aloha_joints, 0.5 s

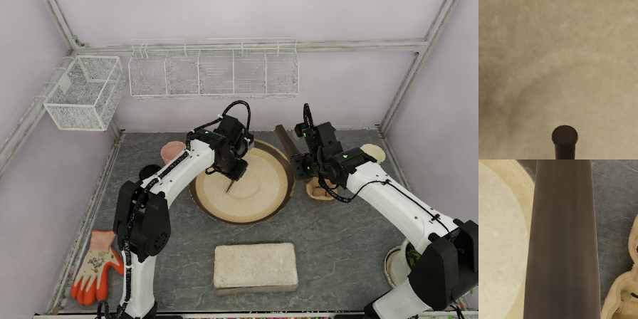R joints 26 90 80 -39 6 6, 397 -132 222, 62 19 -76, 30 -95 1, 31. L joints -29 116 106 -55 5 7, 419 55 152, 30 -27 -92, -61 -79 3, 9. Camera -115 37 877, 63 1 -78, -1 -100 -2
[-0.506, 2.033, 1.843, -0.968, 0.089, 0.130, 0.10, 0.452, 1.574, 1.402, -0.686, 0.112, 0.103, 0.34]

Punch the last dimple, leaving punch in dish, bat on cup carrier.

[-0.561, 2.287, 2.216, -1.298, 0.008, 0.005, 0.00, 0.293, 1.589, 1.354, -0.611, 0.179, 0.179, 0.00]
